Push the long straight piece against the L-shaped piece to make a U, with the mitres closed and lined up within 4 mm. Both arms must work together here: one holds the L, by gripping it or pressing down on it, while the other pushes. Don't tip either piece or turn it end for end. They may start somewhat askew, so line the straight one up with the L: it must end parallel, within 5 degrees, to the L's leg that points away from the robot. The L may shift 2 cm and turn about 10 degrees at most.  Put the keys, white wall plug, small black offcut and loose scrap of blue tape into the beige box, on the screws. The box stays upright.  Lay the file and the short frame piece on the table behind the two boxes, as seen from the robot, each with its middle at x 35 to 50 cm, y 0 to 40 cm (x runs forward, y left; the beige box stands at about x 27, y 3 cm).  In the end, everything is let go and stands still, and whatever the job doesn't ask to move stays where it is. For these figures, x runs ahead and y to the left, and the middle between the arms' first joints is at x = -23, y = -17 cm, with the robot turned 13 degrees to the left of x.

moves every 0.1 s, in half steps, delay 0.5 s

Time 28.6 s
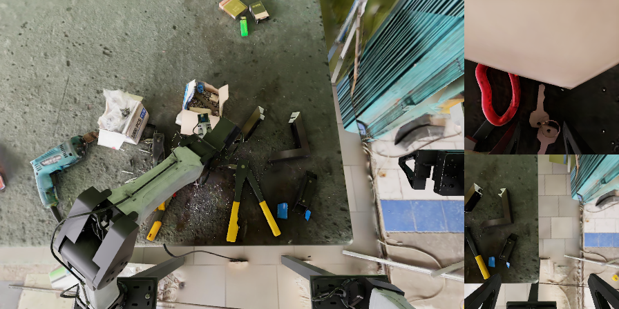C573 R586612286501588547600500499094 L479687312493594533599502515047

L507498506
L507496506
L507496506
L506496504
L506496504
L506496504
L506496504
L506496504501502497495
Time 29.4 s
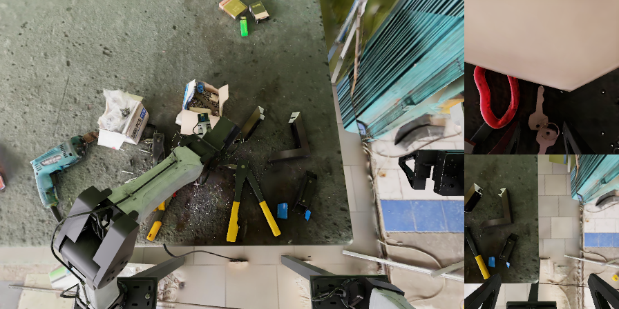C573 R586612286501588547600500499094 L479687313494594533599502515047

L504496505501500497495
L504498505501500497490
L504498505501500497490
L504498505501500497490
L503498503502500499490
L502498504500500500490
L501498502500500500490
L501498502500500500495
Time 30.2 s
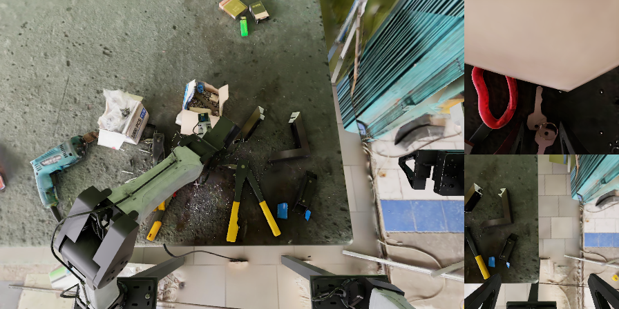C573 R586612286501588547600500499094 L479687313494594533599501514037

L501498502500500500495
L501498502500500500495
L500498500500500500505
hold
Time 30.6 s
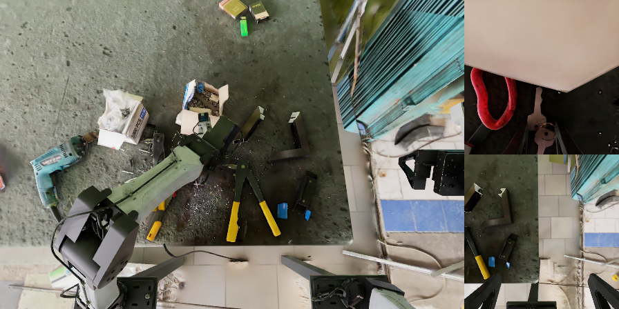C573 R586612286501588547600500499094 L480687313495594533599500514030

hold
L501478493500504500500
L502458486503508501500
L503430483503512501500
L505404482504514500500
L505388497508518498500
L506386513508522498500
L502398528510534502500
